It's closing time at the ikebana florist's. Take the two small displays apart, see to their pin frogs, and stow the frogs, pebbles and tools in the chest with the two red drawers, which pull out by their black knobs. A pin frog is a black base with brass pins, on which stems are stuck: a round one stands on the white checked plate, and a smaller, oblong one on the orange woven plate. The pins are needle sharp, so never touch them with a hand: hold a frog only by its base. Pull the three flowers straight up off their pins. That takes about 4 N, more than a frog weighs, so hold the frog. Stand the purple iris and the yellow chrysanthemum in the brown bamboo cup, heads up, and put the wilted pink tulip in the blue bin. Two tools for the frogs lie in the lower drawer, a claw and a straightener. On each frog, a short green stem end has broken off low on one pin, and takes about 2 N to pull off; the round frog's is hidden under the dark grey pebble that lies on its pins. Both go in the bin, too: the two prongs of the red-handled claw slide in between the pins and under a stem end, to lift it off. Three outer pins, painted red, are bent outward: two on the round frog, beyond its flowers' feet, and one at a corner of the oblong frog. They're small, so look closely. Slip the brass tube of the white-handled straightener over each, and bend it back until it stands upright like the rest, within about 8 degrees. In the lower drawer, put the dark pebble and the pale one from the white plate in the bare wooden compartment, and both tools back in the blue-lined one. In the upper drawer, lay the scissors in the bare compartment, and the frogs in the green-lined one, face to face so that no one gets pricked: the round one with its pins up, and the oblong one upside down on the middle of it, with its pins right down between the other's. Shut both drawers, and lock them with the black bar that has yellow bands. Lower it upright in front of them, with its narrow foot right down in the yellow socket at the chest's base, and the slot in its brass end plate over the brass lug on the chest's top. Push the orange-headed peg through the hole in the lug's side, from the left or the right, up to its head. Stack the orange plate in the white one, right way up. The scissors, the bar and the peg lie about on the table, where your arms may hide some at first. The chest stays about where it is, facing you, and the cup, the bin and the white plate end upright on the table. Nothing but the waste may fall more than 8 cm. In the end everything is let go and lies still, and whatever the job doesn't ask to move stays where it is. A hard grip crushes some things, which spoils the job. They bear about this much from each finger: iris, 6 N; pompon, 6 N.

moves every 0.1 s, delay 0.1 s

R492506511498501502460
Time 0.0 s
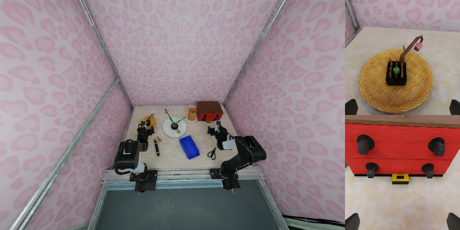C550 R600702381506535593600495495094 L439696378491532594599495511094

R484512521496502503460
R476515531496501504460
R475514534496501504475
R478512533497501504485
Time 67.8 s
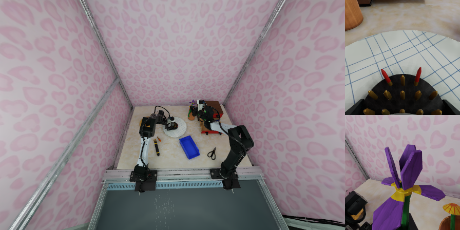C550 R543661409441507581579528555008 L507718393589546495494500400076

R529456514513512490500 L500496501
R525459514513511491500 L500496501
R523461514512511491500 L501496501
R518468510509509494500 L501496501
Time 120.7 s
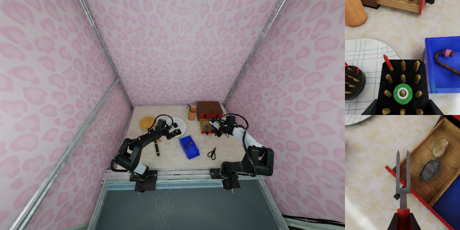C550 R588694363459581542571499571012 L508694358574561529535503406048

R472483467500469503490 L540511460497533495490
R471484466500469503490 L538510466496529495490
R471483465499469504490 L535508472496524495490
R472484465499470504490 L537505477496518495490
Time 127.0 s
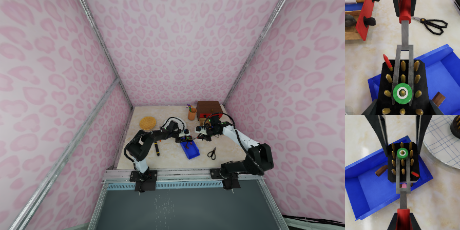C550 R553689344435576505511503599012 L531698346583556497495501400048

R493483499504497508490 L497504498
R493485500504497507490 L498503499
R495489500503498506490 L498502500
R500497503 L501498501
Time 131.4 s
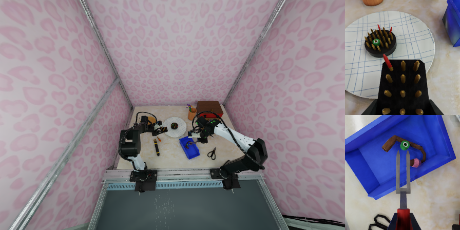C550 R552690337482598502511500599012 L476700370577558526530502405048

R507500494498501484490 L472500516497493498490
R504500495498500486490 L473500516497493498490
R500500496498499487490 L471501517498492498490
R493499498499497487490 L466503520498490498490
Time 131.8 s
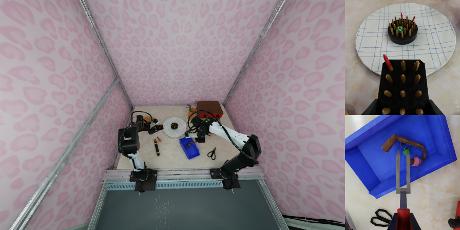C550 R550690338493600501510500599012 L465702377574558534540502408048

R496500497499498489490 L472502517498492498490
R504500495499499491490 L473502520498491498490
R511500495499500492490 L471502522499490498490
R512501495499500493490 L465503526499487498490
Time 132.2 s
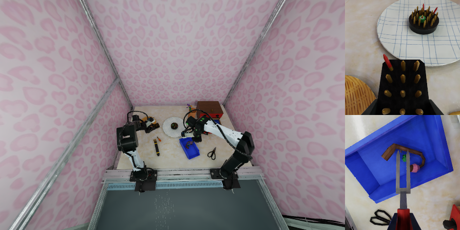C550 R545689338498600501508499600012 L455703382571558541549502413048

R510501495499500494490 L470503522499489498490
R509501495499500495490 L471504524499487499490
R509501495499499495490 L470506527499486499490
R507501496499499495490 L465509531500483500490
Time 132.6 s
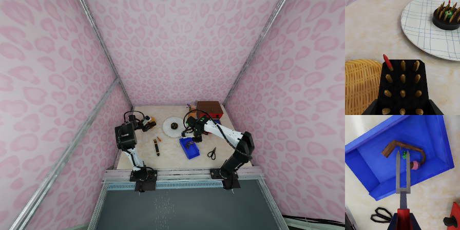C550 R546689338500600501508499600012 L447705388567556549559501419048

R505501497499499497490 L469507526500486501490
R503501498 L469509527500484501490
R502501499 L470508529501484502490
L469509530501483502490
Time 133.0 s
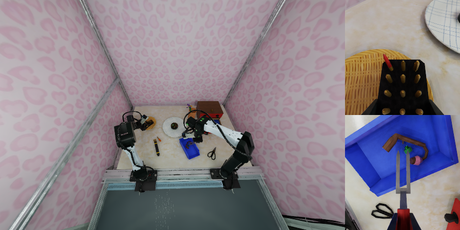C550 R548689337503600500508500600012 L439708394561555557569500427048

L474506524501486503490
L478507520501489503490
L481508517501491503490
L482512514500492502490
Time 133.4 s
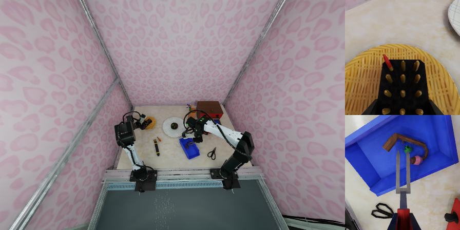C550 R548689337503600500508500600012 L434711399555555563576500435048

L484510512500493503490
L486508509500495503490
L489506507500496503490
L490508505499497503490
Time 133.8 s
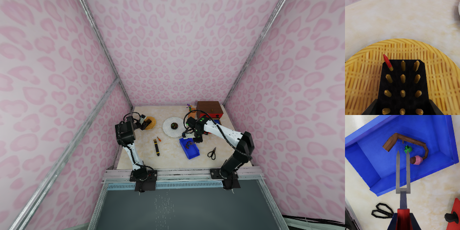C550 R548689337503600500508500600012 L433715401553555565578499437048

L491510504499497502490
L491511503498497502490
L491510503499497502490
L491508503499497502490
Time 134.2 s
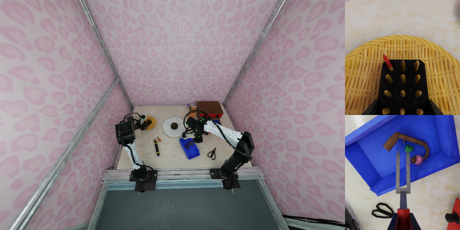C550 R548689337504600500507500600012 L433717401553555564578498437048

L491505503499497503490
L492505503499497503490
L492504503499497502490
L492504503499497502490
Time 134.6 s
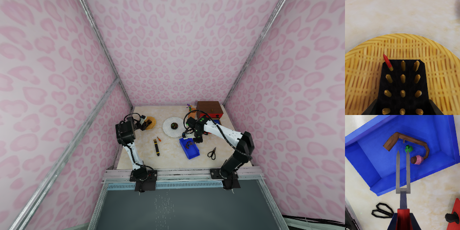C550 R548689337504600500507500600012 L433717401553555565578498438048

L493504503499498502490
L494502503
L496500503
L498499502
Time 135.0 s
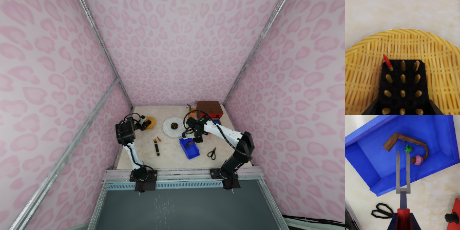C550 R548689337503600500507500600012 L431719401551557565579499439048

hold
hold
hold
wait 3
L501500499500500500520
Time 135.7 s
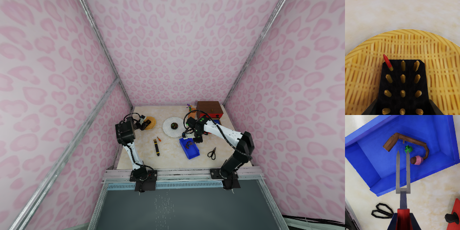C550 R548689337503600500507500600012 L431718402550557565580500439048

L501500499500500500520
L501500499500500500514
hold
L500497494499501499500
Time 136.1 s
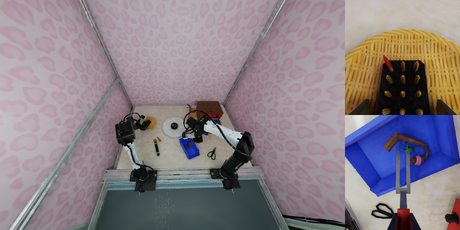C550 R548689337503600500507500600012 L431718402550557565580500439066

L499494488498502499500
L496488482497502499500
L495481477497502498500
L499469474498505498500
L505463472499507497500
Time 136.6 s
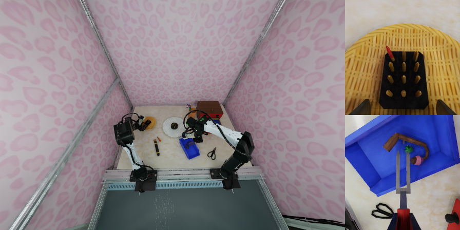C550 R548689337503600500507500600012 L428716398550558564580498439066

L523467476499513496500
L538472482499517495500
L541478487499517495500
L548479489500519495527
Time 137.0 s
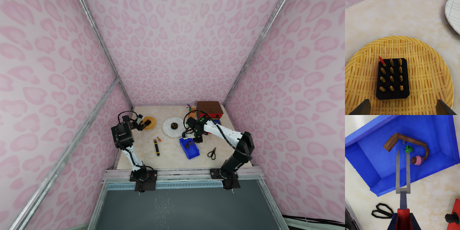C550 R548689337503600500507500600012 L431707394556557560574498432066

L550478490501520495527
L547477491501519495514
L548479491501519495500
L550484490500520495500
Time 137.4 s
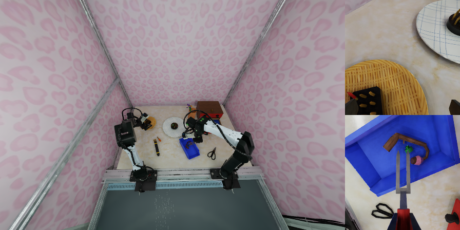C550 R548689337503600500507500600012 L444703395567555550560498420093

L545488489500518495500
L547494489499519495500
L548502487497520494500
L543505487496518494500
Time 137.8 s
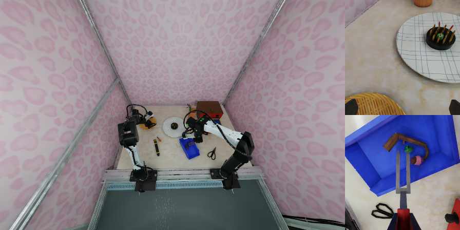C550 R548689337503600500507500600012 L457697395576552539544502410093

L546508486495519494500
L546508486495519494500
L542507487496518495500
L544511486495518495500
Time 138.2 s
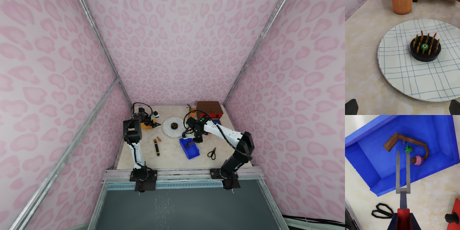C550 R548689337503600500507500600012 L470699396583550525527503404093

L543513486495517495500
L541514488495516495500
L530511487494512495500
L524510488494510496500
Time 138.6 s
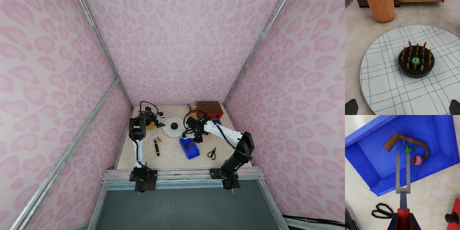C550 R548689337503600500507500600012 L482702396587549511511504401093

L521509489494509496500
L521509490494508496500
L520510488494507496500
L519509486493507497500
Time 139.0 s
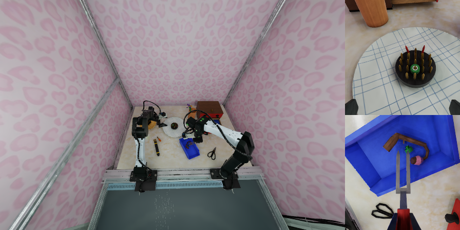C550 R548689337503600500507500600012 L488705397588548505503505400093

L516507488493506497500
L514506490493505497500
L513506488493505497500
L514507487493505497500
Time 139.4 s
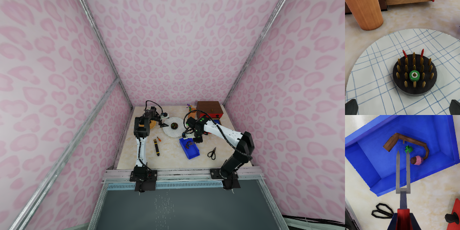C550 R548689337503600500507500600012 L491706397588548501498506400093

L513506488493504497500
L511505488492503497500
L508504488492502497500
L506503488492502497500
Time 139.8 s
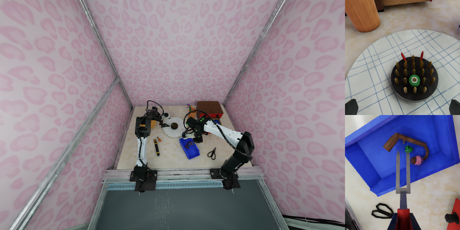C550 R548689337503600500507500600012 L493707397588548499496506400093

L505503488492502497500
L505503488492502497500
L505504487492501497500
L504504489493501498500
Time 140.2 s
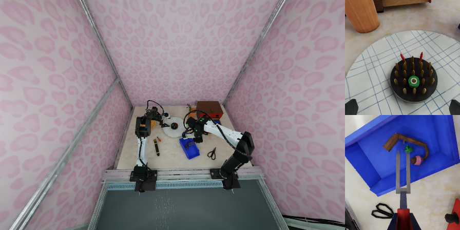C550 R548689337503600500507500600012 L494707397588547498495505400093

L504502491495501498500
L502503493496501499500
L500503496
L499503498
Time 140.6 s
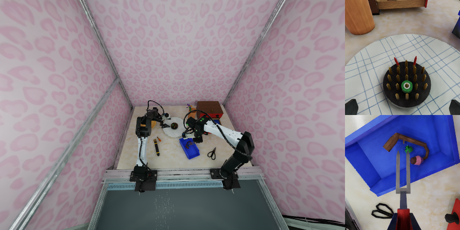C550 R548689337503600500507500600012 L495707394589545495494500400093

hold
hold
hold
L509507504502499500500
L518512507503498500500
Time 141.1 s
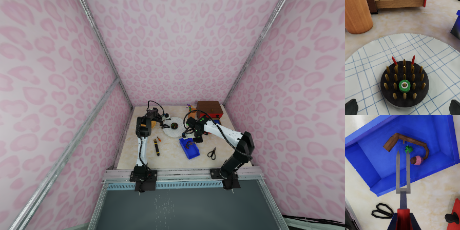C550 R548689337503600500507500600012 L495708394589545494494500400093

L517512507503498500500
L519510507503498500500
L516508507503498500500
L513509505502498501500
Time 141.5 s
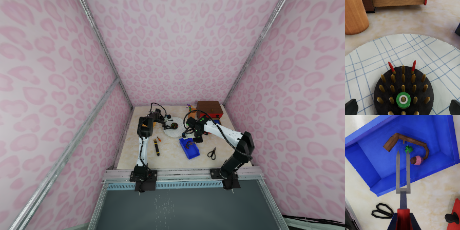C550 R548689337503600500507500600012 L501712393589544494493500400093

L511507505503498501500
L511507505503499501500
L509507505
L506505506503499501500
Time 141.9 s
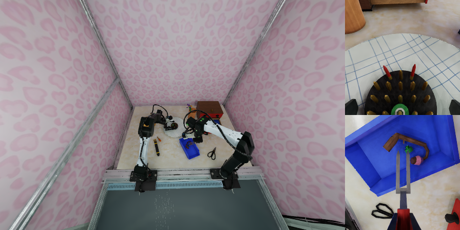C550 R548689337503600500507500600012 L504715392590544494493499400093

L505507504
L504509502501499502500
L505510501
L505509502500499502500
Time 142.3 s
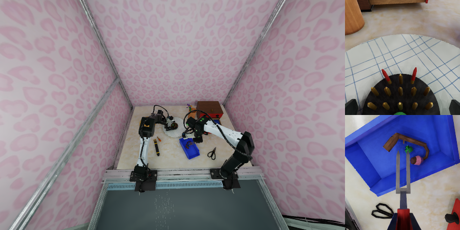C550 R548689337503600500507500600012 L506716392590544494493499400093

L504507503
L502505504
L500503505
L500503505
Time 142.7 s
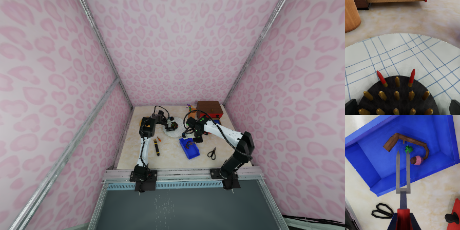C550 R548689337503600500507500600012 L507717391590544493493498400093

L500503505
L500502505
L500503504502499502471
L500503503501499502471
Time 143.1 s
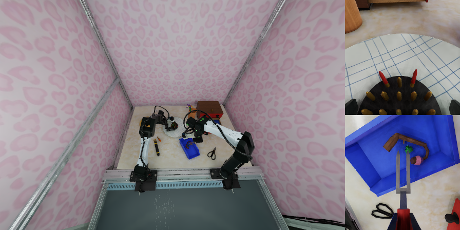C550 R548689337503600500507500600012 L507717392590544493493499400086

L499503502501500502485
L499503501501500502489
L499503501501500502489
L499503501501500502489
L499503501
L499503501
L499502501
L499502501
L499502501
L499502501
L499502501
L499502501
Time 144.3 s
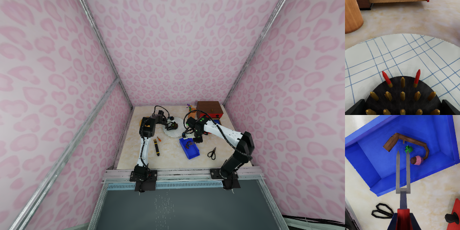C550 R548689337503600500507500600012 L507717392590544494494499400076

L499502501
L499502501
hold
R500495501500498506490 L499497500499500500490
R500491501499495513490 L499492499498499501490
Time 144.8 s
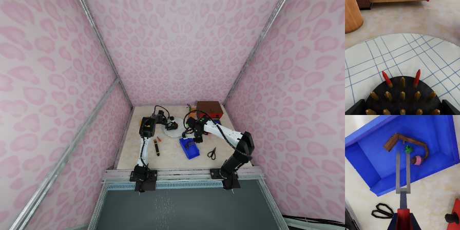C550 R548689337503600500507500600012 L507717392589544494493499400076

R506484503500494520490 L500483499499499500490
R510480505501494525490 L501474499500498500490
R511482505502494526490 L506463490
R509485504503493525490 L510454481501497498490
